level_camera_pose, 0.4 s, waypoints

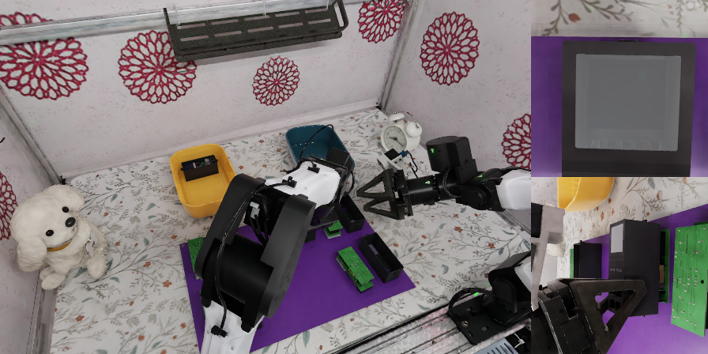R 227 522 465, -90 42 14, 44 88 17, 68. L 91 599 452, -9 94 32, 95 -1 32, 41. Camera 651, 0 69 72, 100 0 0
R557631366410542514544588517068 L523650363491594532595499532041

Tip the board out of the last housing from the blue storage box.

L522648362487595530594502534000
